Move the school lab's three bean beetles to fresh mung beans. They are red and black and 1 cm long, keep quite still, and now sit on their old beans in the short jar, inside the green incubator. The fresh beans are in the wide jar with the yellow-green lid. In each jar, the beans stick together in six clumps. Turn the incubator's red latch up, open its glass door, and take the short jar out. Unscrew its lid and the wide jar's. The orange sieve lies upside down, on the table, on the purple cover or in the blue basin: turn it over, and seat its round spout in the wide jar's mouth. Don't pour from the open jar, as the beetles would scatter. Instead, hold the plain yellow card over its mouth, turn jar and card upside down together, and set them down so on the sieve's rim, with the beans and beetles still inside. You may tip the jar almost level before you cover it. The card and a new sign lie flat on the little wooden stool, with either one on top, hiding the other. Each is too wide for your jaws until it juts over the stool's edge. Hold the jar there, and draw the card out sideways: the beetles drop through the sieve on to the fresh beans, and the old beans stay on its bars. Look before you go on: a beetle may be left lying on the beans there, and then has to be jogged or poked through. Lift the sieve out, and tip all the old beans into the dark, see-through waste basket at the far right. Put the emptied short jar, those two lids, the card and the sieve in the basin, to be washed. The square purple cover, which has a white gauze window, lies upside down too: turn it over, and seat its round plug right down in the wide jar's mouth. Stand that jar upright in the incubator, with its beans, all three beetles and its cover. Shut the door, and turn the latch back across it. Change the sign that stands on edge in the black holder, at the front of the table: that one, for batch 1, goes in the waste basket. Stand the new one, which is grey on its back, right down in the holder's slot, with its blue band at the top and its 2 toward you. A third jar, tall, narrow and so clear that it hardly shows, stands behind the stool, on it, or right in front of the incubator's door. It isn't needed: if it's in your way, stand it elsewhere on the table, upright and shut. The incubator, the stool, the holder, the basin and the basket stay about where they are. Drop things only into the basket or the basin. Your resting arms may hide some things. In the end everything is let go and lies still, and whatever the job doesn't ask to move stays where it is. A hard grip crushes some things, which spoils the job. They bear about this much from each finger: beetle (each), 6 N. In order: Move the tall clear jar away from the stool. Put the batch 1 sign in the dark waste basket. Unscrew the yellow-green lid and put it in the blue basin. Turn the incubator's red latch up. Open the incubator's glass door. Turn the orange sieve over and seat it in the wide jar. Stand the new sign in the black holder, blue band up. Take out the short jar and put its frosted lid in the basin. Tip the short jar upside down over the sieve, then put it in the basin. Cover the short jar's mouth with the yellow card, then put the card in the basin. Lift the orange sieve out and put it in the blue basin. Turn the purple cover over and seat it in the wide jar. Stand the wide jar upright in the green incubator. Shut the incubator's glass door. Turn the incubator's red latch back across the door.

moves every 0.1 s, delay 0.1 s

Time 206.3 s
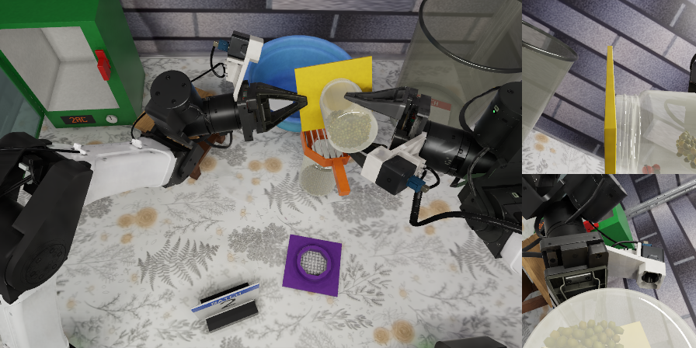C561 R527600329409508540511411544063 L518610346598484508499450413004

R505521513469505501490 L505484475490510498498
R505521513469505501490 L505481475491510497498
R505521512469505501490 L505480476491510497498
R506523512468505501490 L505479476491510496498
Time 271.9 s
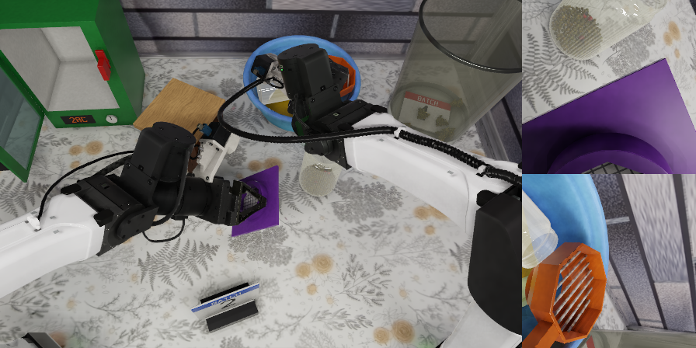C561 R529628377518541589536413533055 L497641321577558527563438453066

R480489501508494520500 L496462533509500479490
R480489501509494521500 L497461535510500479490
R483490501507494516500 L501470526509502483490
R483489501507494516500 L501471526509502484490
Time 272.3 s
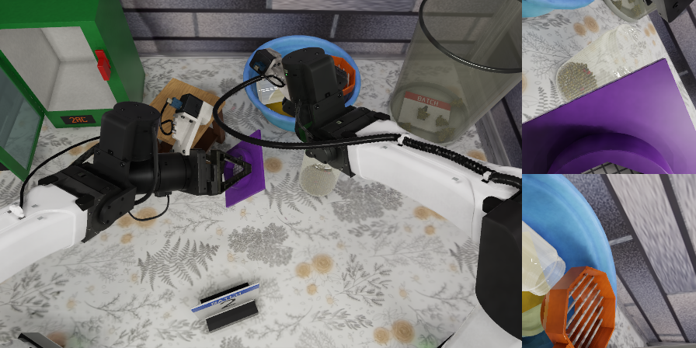C561 R526627377510538592549418529055 L492633331582544536557432454066

R482487501507494517500 L499470528509502484490
R481487500508493519500 L495465534510500482490
R483488500507494516500 L497468528509501485490
R483487500507494516500 L498464529510501484490
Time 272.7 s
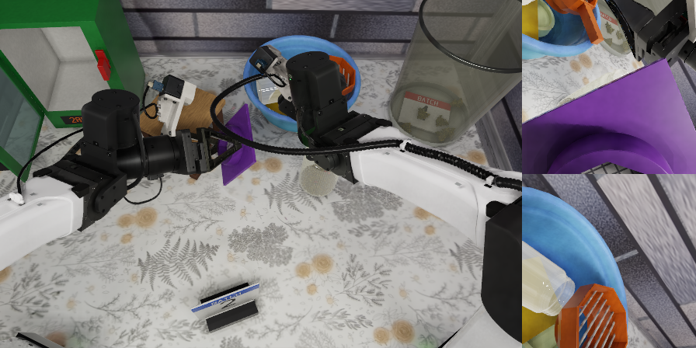C561 R523626376502535594558424527055 L488628340585533542551427454066

R482485499507493517500 L497459531512501483490
R481484497507492519500 L493455537513500481490
R484486498506493515500 L496463528512501485490
R483484498507493516500 L497462528511502484490
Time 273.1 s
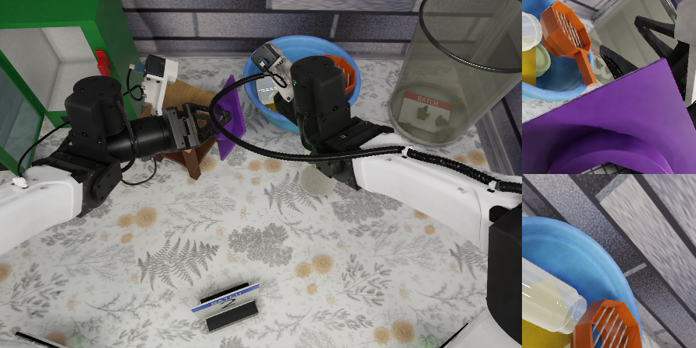C561 R520624375495531595567431527055 L484622349586520548544423454066

R482483497507492518500 L498461531510503482490
R482484495507492519500 L496461534510502482490
R480480495508491520500 L495462538509502481490
R479476495510491521500 L497462537508503479490
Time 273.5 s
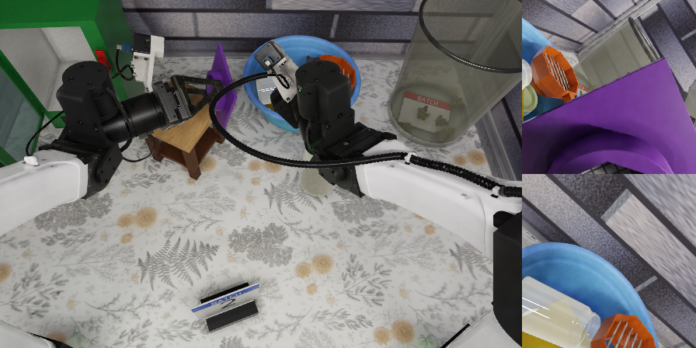C561 R517622374487527595575440527055 L482616359586506551534418453066

R480477495510491519500 L499463534508504480490
R477482497511491518500 L497466534508503480490
R473487499512492517500 L495466534507502480490
R471491501513492516500 L494467535507501481490
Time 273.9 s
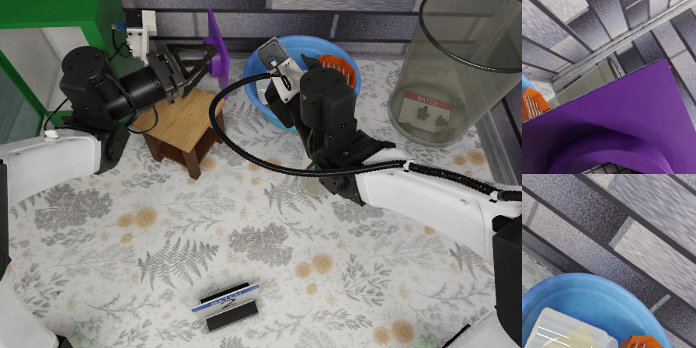C561 R513619373479517596583450527055 L481609371585490552519414453066

R467495500515491517500 L494469537507501481490
R466501498515491517500 L493471539506501480490
R473501498513492514500 L494478530506500484490
R473496493515491516500 L494486522505500488490
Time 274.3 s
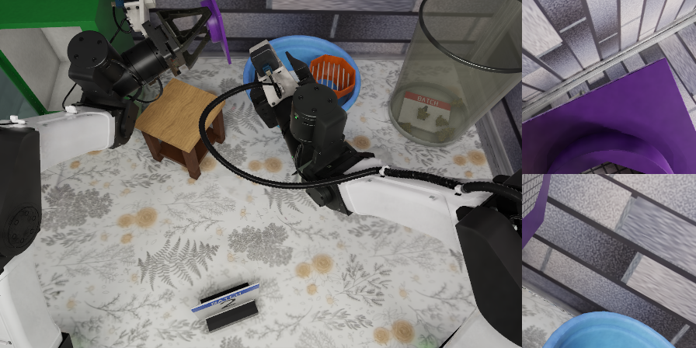C561 R505617372472502596588460526055 L480601383582475552504413451066

R474491489517491518500 L495490515505500492490
R472495484518490519500 L497492511506500495490
R473501481516489518500 L497496508506500497490
R481501485513491514500 L497500505505499499490
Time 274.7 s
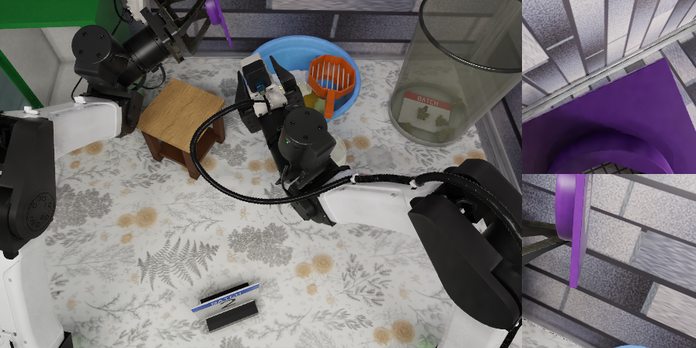C561 R497616369467484593591470527055 L479598387580468551497413451066

R484496492511492511500 L497502505505499499490
R485492498509494509500 L498502504505499499490
R483495501508494507500 L498502504505499499490
R484497502506495505500 L498502504504499500490
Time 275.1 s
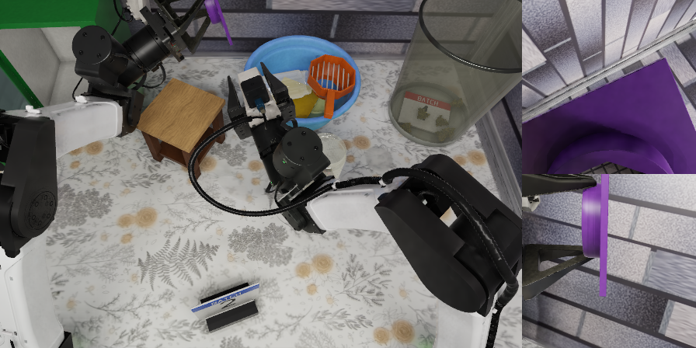C561 R494615367465473590593477529055 L479598388579467551496414450066

R487501503504496503500 L499503502502500500490
R490505505502497501500 L500503500501500501490
R491507507 L501506499500501502490
R491510509500498499500 L502509499
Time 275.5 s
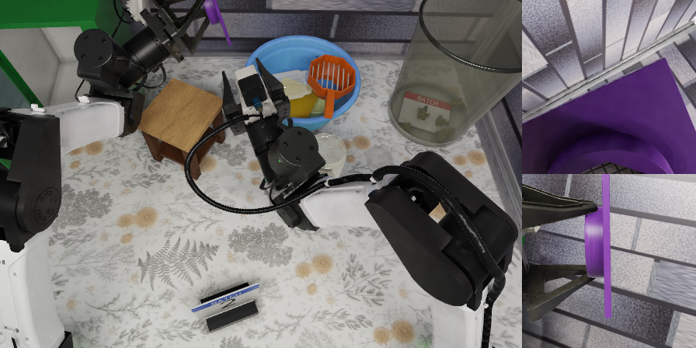C561 R492613367465469588593480530055 L479599389579466551496414449066

R492511509 L503511499498501502490
R492511507 L503511499498501502490
R493511506 L503510498498501502490
R492513505499498497500 L503510498498501502490
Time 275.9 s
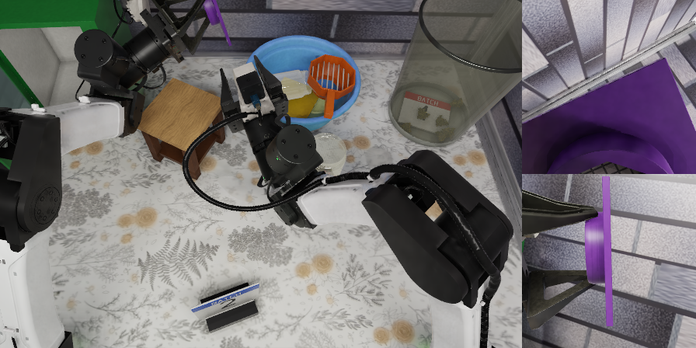C561 R491613368465468588593481530055 L479600389579466551496414449066

R492513505499498497500 L503509498499501502490
R492513505499498497500 L503510498498501502490
R494512504499498497500 L503509498499501502490
R496508502 L503509498498501502490
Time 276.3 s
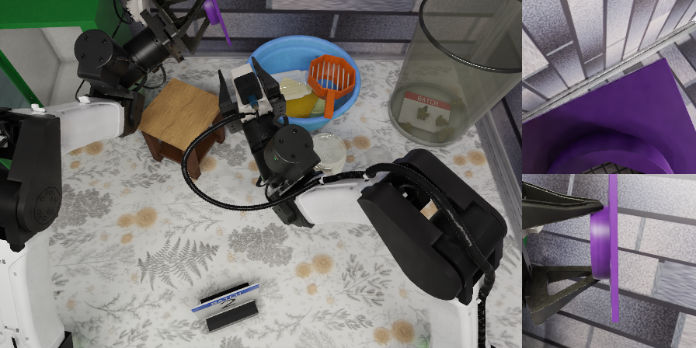C561 R490615369464469588593480531055 L479600389579466551497414448066

R498502501 L503508498498502502490
L502506499
L502503499
L501503500
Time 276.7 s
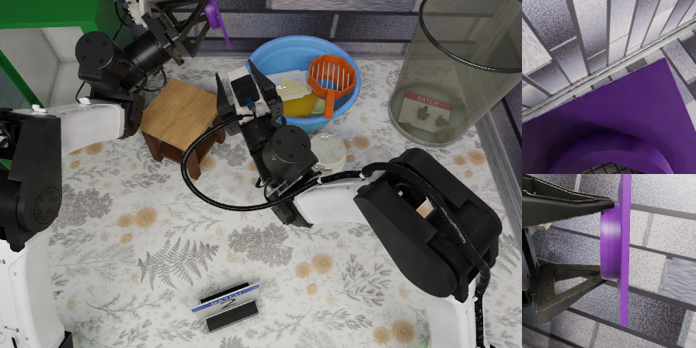C561 R489616369462470587592479533055 L479601388580467551497414449066

L501502501
hold
hold
hold
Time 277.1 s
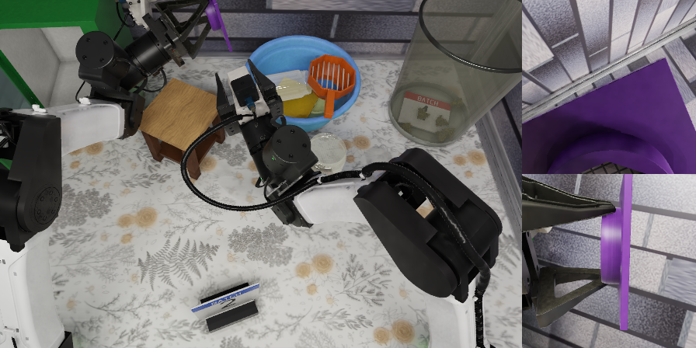C561 R489616369462470587592479533055 L479602388580468550497413450066

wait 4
R500500504
R501501508499501500500
R499499515
R498497519
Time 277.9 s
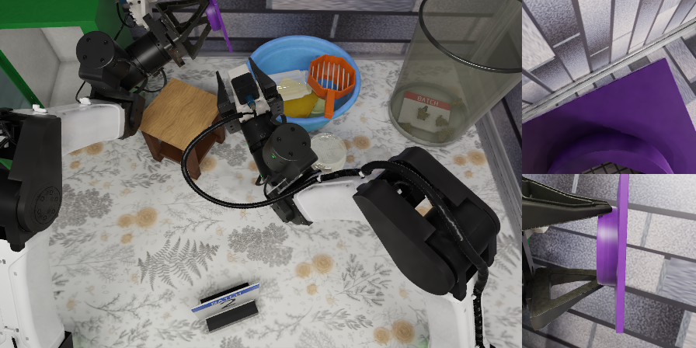C561 R489616371463470588592479532055 L479602389580469551498413450066

R495495521
R493496519
R493498514
R493500510497498500500
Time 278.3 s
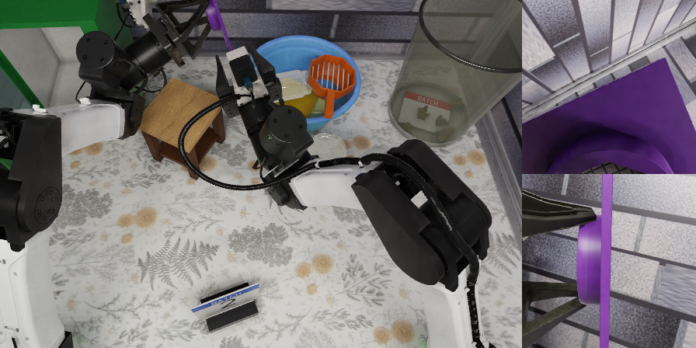C561 R489613377464469588593479530055 L479602389580469551498413450066

R494501508
R494500508
R494500509
R496501507
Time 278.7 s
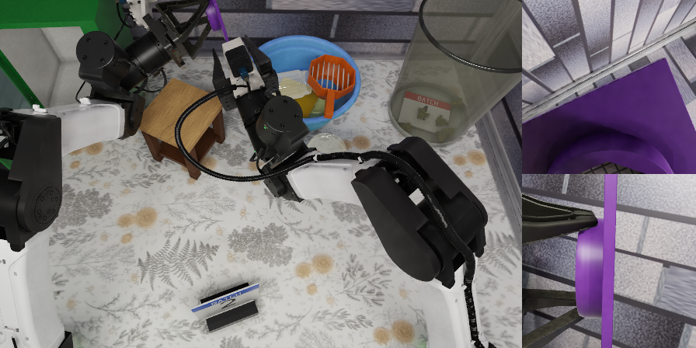C561 R487613380464470588593478531055 L479602389580469551498413450066

R496499505500499501500
R495497503
R495496502
R497497500
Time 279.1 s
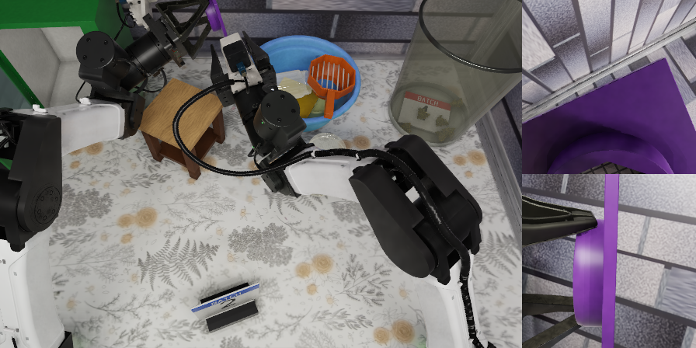C561 R487612382464470588593479531055 L479602389580469551498413450066

R497499499
R498500499
R498500499
R498500499
R498499499
R498499499
R498499499
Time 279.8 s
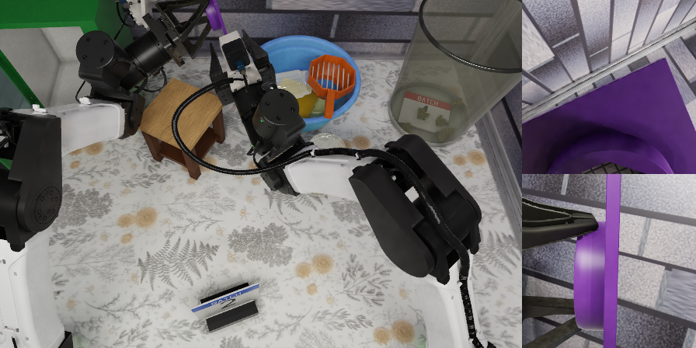C561 R486612382464470588593479531055 L479602389580469550497413450066

R498499499
R499498499
hold
R500499500501500501460
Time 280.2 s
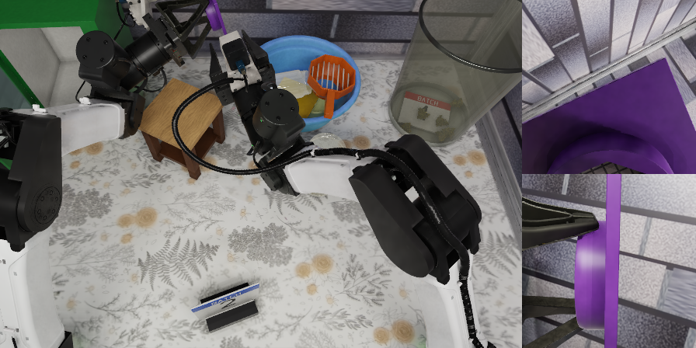C561 R486612382463470588593479531055 L479602389580469550497413450066

R500499500501500501460
R500499500501500501463
R500500500500500501484
hold
